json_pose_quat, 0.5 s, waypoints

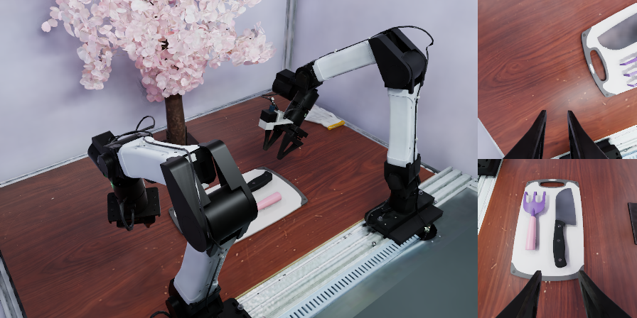R 309 -131 107, -3 67 -75, 100 4 -1, 51. L 255 298 120, 29 -15 -95, -43 -90 1, 31. Camera -429 535 788, 65 -48 -58, -60 -80 0
{"right": {"position": [0.309, -0.131, 0.107], "rotation": [0.260, -0.648, -0.673, -0.244], "gripper": 0.051}, "left": {"position": [0.255, 0.298, 0.120], "rotation": [0.041, 0.963, -0.216, 0.158], "gripper": 0.031}}

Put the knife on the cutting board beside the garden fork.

{"right": {"position": [0.310, -0.132, 0.108], "rotation": [0.259, -0.649, -0.673, -0.242]}, "left": {"rotation": [0.037, 0.963, -0.217, 0.157], "gripper": 0.032}}
